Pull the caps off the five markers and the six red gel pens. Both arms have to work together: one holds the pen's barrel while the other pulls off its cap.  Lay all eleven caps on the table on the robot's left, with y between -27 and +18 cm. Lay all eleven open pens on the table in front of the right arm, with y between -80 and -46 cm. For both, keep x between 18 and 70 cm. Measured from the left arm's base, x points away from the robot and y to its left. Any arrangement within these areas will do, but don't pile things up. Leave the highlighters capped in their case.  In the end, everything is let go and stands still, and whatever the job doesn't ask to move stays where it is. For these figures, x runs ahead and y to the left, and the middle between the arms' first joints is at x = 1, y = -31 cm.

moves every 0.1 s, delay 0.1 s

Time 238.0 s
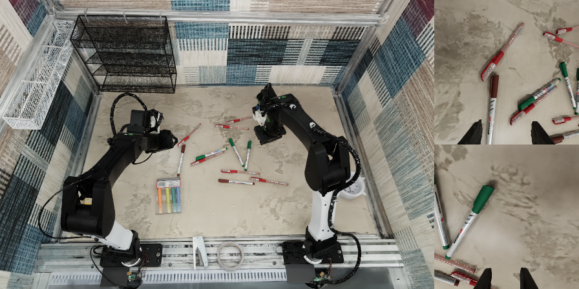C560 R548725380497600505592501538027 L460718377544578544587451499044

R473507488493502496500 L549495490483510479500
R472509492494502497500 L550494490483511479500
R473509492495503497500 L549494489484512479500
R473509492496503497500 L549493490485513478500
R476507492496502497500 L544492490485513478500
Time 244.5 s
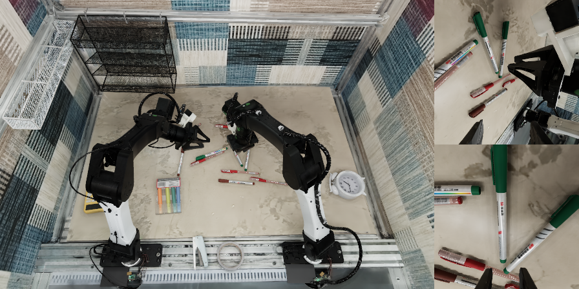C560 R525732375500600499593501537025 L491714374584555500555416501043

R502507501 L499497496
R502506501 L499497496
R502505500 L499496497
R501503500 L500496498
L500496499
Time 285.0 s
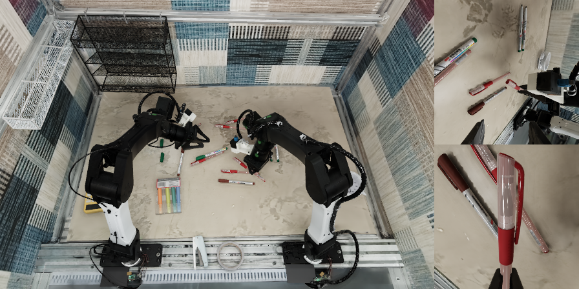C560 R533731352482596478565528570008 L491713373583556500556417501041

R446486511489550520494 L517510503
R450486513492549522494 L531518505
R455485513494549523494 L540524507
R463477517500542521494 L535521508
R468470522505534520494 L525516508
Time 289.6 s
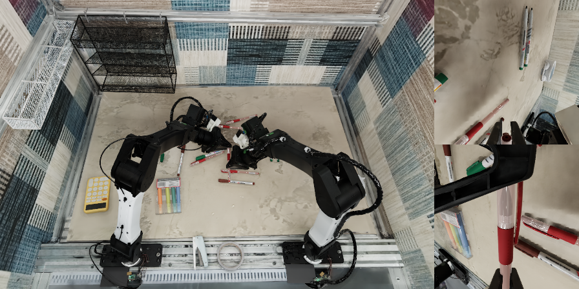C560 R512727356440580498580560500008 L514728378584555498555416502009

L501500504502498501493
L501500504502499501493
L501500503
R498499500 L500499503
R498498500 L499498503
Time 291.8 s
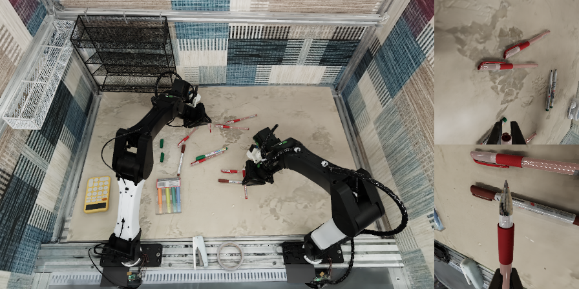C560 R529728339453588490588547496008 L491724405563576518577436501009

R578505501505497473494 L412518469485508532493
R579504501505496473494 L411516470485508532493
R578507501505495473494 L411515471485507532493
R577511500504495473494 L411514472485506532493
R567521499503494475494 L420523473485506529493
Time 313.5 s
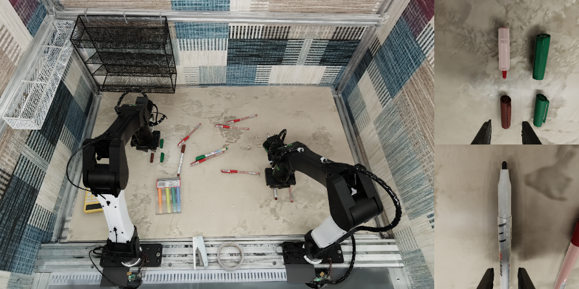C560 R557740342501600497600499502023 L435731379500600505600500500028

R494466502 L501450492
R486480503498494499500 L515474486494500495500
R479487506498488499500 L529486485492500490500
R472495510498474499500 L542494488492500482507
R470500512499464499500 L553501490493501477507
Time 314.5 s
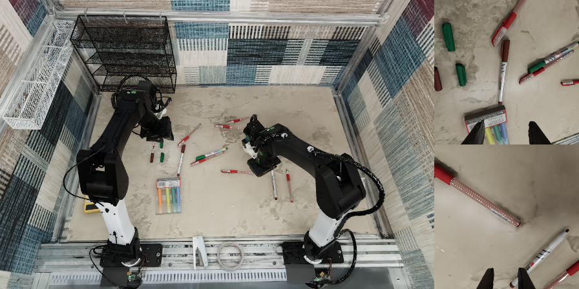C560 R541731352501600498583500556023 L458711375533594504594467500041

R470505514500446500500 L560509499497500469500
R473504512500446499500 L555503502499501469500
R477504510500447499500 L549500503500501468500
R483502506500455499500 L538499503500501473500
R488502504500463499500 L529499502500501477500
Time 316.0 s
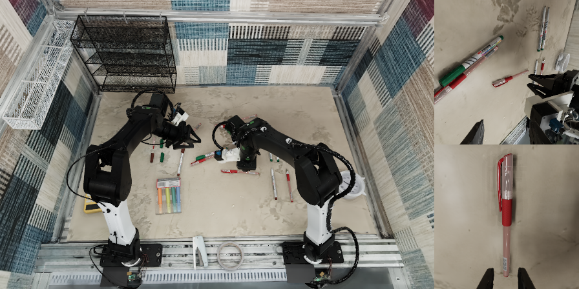C560 R528734359502600499508501600023 L482714373574567500567426502042

hold
hold
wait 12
R499506500500499500500
R499512500
R499520500500498500500
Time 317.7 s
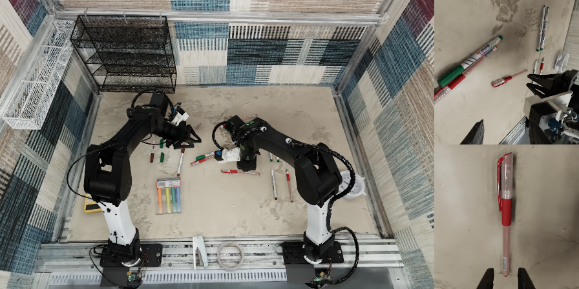C560 R528734359502600499508501600023 L483714373574567499567426502042

R499528500
R500530498
R499527499
R499520500
R498515501
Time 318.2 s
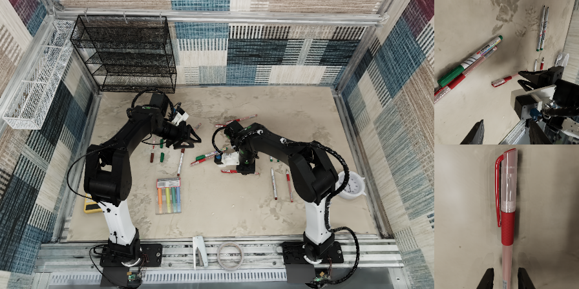C560 R528742359503600498508502600023 L483714373574567499567426503042

R499512500
R500512499
R501511497
R502509497
R502508497
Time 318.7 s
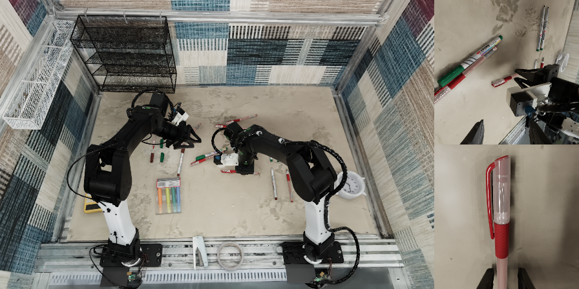C560 R527744360501600500508500600023 L483714373574567499567426503042

R502507497
R502507496
R502507496
R502506497
R500503499
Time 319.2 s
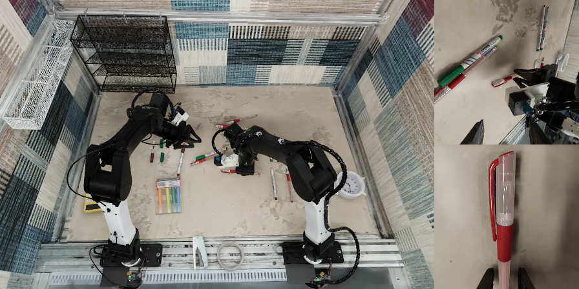C560 R528745359502600499507501600023 L483714373574567499567426502042

hold
hold
R499501500500499500477
R499501500500499500477
R500501498499499500492
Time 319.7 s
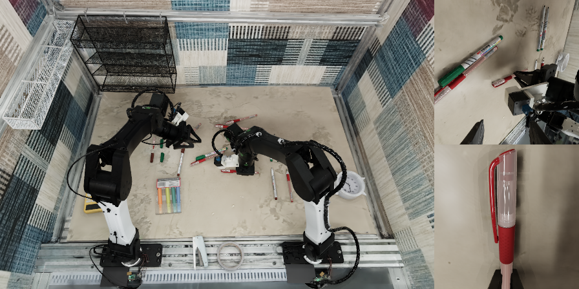C560 R528745359502600500507500600008 L482714373574567499567426502042

R500501498499499500494
R500501498499499500494
R500501498499500500494
R500501498
R500501498
R500490498
R500479498
R500463498
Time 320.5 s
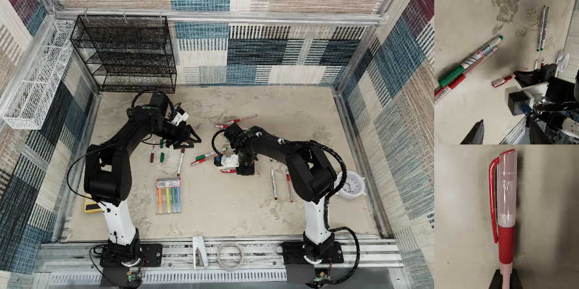C560 R528745359502600499506501600007 L482714373574567499567426502042

R499448500
R497450502
R498458500
R497465497
R494468497
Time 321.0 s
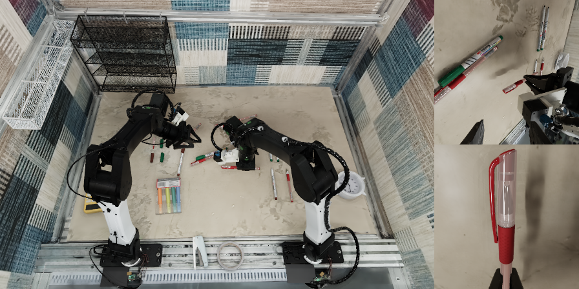C560 R528736359504600497506503600007 L482714373574567499567426502042

R489469499499508503494
R486471499496517504494
R485476498490531505494
R485485494484541505494
R486491492480548507494
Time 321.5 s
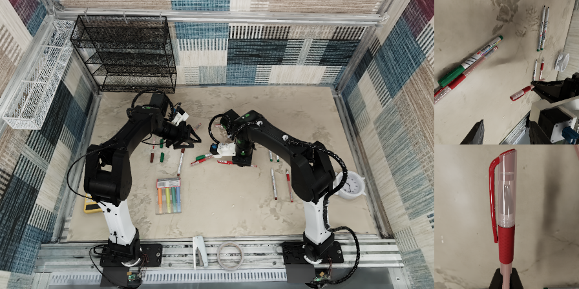C560 R523729359500600492519508598007 L482714373574567499567426502042

R486491491479552509494
R485488493480554512494 L509500501500500497500
R481487496482555515494 L517499503500500495500
R479488496484554518494 L536503506500500490500
R477486499488555520494 L553508506500500485500
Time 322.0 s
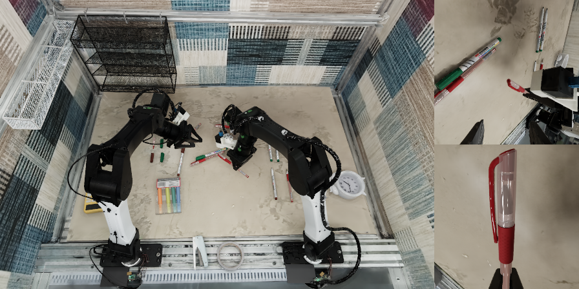C560 R519732355481594473568533565007 L485714374575566500566425502042

R474476506494554523494 L556515504499500486500
R472471514499555526494 L550519503498499489500
R474471519503546524494 L535514506499498492500
R477473522504538522494 L523508506500498494500
R480474526506525517494 L512503504500498496500
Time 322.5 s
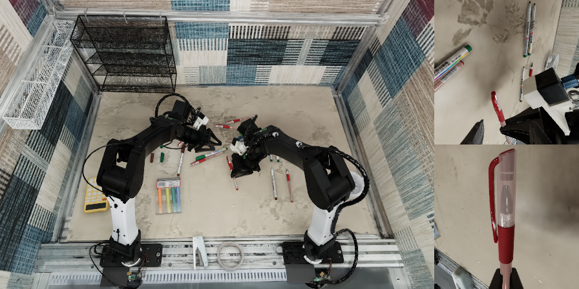C560 R516733349452586483586550511007 L502721375581559498559419501042

R484475523506516513494 L507501501500498497500
R488475520507509510494 L504501499
R492477515506506508494 L503503497
R494478512506504506494 L502502496
R495478511506503506494 L502503496
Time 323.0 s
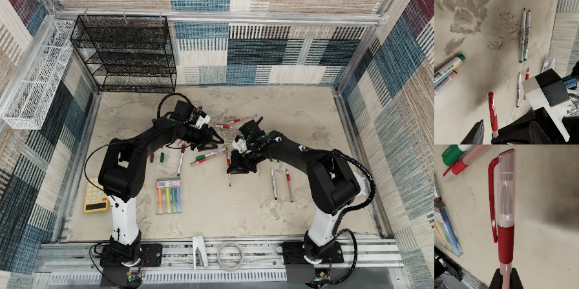C560 R513732353444582492582557499007 L504721376582557501557418501042

R496481510505502505494 L502501496
R497487507504501504494 L502499498
R498494504 L501497500
R499498502 L500497500
L500497499
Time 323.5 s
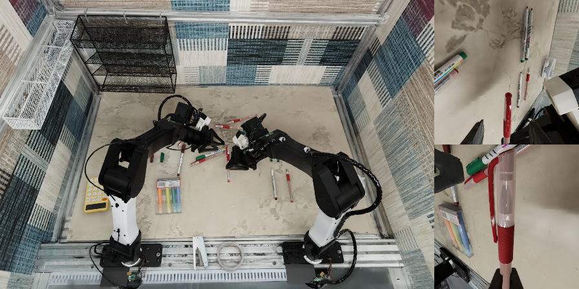C560 R512727355440580497580560499007 L505722375582557500557418503042

L500497499
L500498500
L500498500
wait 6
L501501503
L502503506
L506508510
L511512513
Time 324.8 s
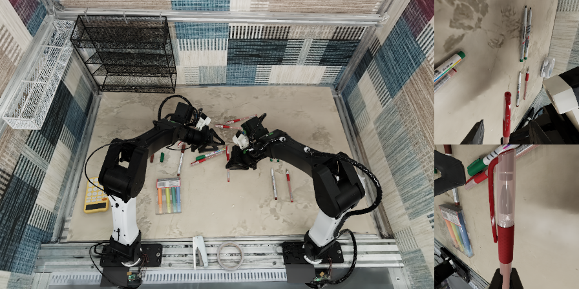C560 R511727355439579497579561499007 L505722375583556500556417503042

L518517512
L523521508
L523519506
L520515508
L513510510
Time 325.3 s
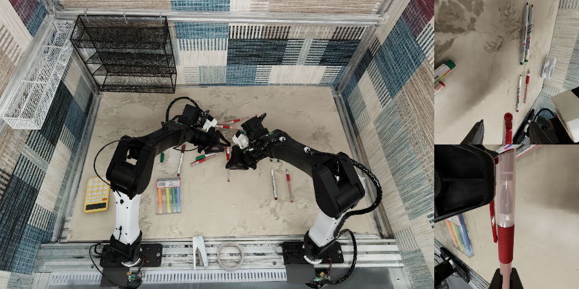C560 R511727355439579497579561500007 L511726376583555498555417503042

L508506512502498501500
L504506511502498501500
L503507510
L502509508500498502460
L502510507500498502460
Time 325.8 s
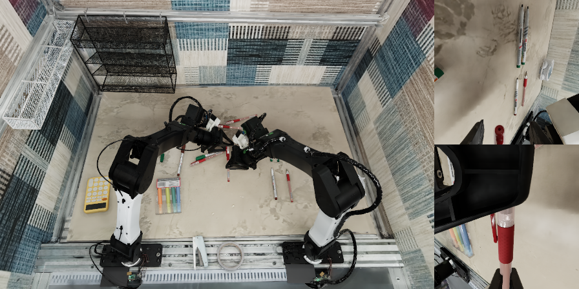C560 R511727355439579497579561500007 L514726377584554499554416502031

L501510507500498502482
L503507505500499501493
L502507505500499501493
R499502499 L501506505500499502493
R498501499 L500506504
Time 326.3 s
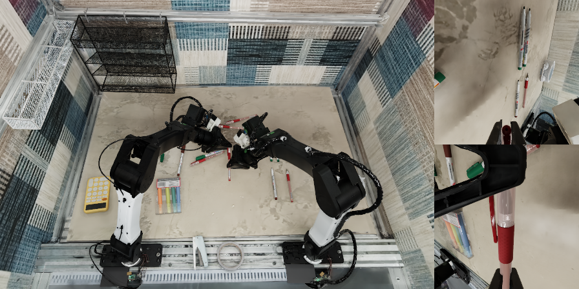C560 R513727356440580498580560499008 L514727378584554499555416502009

R497500498 L498505503
R496500498 L496504502
R496500498 L495502502
R496500495498498501494 L495502505501498501493
R496500491497497501494 L496502507502496501493
R497500483494495501494 L497502515504493501493
R497500475491493501494 L497502523506490502493
R497499465490491501494 L496502533507489502493
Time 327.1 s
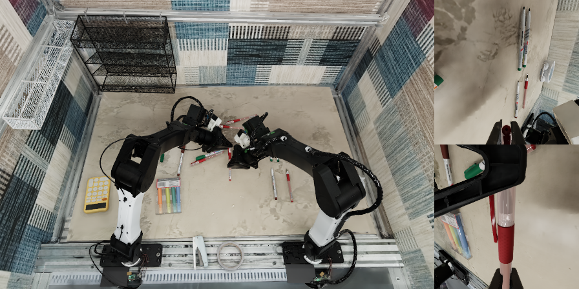C560 R513727356441580498580559499008 L515727378584554499554416502009

R497499456489491501494 L496501544508488502493
R496497457492493502494 L497498542507492500493
R503500460495497500494 L499494536504497499493
R514503468497501495494 L491492529502499503493
R520506476499503491494 L483493525500501507493
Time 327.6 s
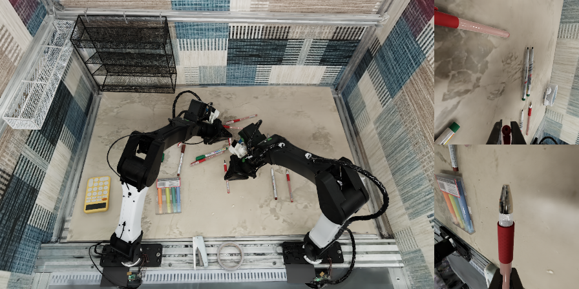C560 R510726342439578485578562502008 L515730393581557512557418502009

R539508488501505484494 L460498498497503518493
R559512496502506477494 L442503474495505527493
R577516502502506471494 L439508440492505533493
R587518505503505468494 L445498419493506536493
R590519503503503466494 L453488407495507536493
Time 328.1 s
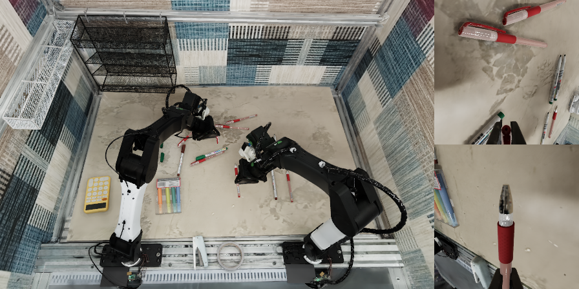C560 R522724340449586490586551501007 L500733391564576510576435506009

R590517501503501466494 L461484407497507535493
R589518501503500466494 L463491407496506536493
R589520500502500466494 L458499407494504537493
R580530497501499468494 L456512417493502536493
R570539495501499470494 L457521425493499535493
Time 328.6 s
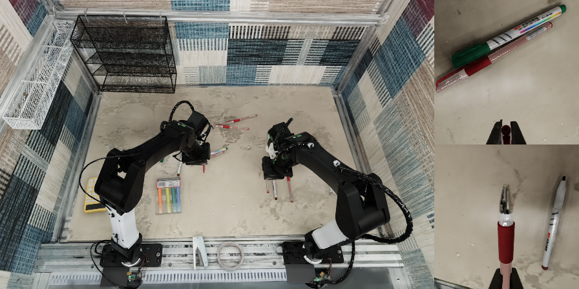C560 R549728345478598499598522500007 L489731358527596503596473499009

R551542493500499477494 L464529449495498526493
R534541496500499484494 L472533469497497518493
R522533500500499489494 L481524486499497509493
R518527499500500491494 L487518495500497505493
R516518498499501492494 L491511495499499503493
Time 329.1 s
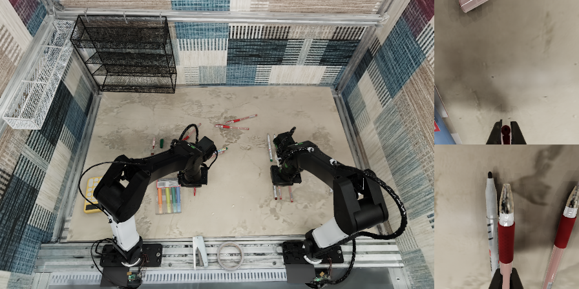C560 R561740343494600499600506502007 L481742343501600499600499499009

R516512496498501492494 L492506493
R516510494497501492494 L491502491498500502493
R517510492497501492494 L490502489497500503493
R517509492497502492494 L490502488496500503493
R517509491496502492494 L490501489496500503493
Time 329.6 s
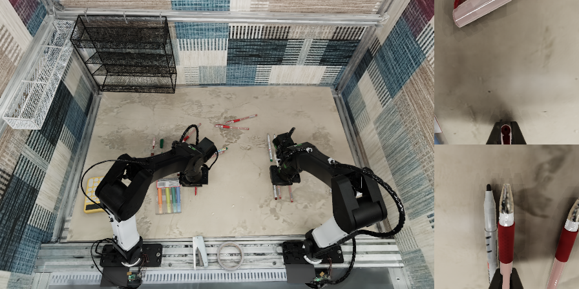C560 R561742345495600501600505503007 L481744344502600502600498499009

R514508491496501494494 L491500490496500502493
R511506493497501495494 L493499492497500502493
R506503495498501497494 L495497495
R503501497 L498497498
R501500498 L500496500
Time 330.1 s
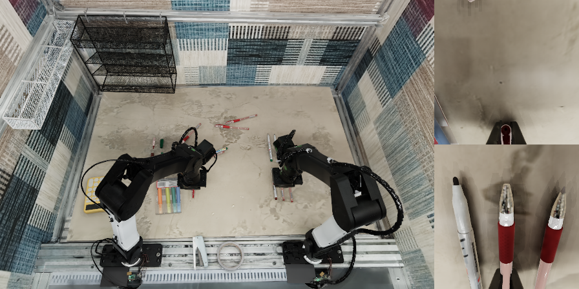C560 R564744343501600500600499502007 L479745341499600498600501499009

R500500498 L500496501
L501497501
L501497502
hold
hold
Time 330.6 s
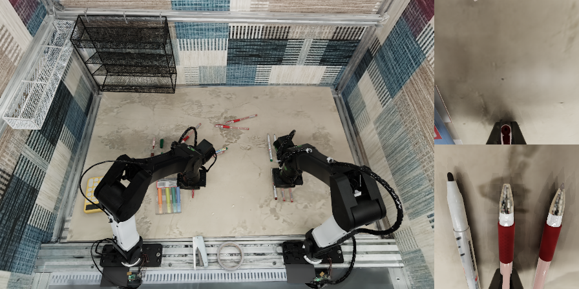C560 R565744343501600499600499502007 L479744341499600498600501499009

hold
R499500501500500501518 L501500500500500499521
R499500501500500501518 L501500500500500499521
R499499501500500501514 L501500500500500499516
hold
hold
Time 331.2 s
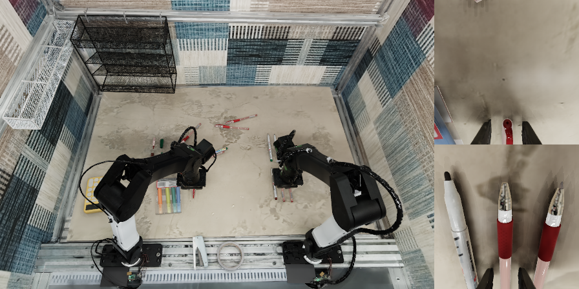C560 R565744343501600498600499501023 L479744341499600498600501500029

hold
hold
hold
R499477503503500501500 L500490501
R498455504505500502500 L500480501
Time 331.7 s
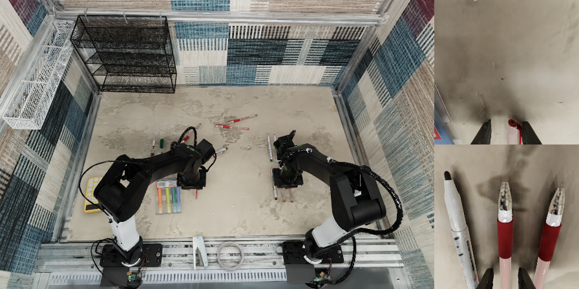C560 R565744343501600498600499501023 L479744341500600498600500500029

R498426506509499503500 L500466500
R498406505512499503500 L501456502
R499415499507499502500 L501460505
R500434492501499501500 L498469507
R485460499494499506508 L494484515497508503500
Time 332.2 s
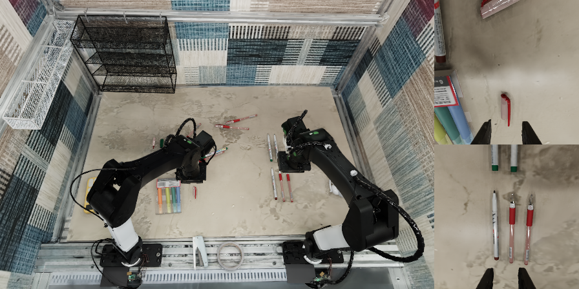C560 R563715349496599513600504501023 L480731344502600501600498500029

R468473511492499511508 L493494523497517503500
R451487526492499519510 L494504531497532503500
R441496534493499524506 L495513532497545504500
R437501535494499528509 L496516532497555504500
R434500539496499531506 L498515532498560503500
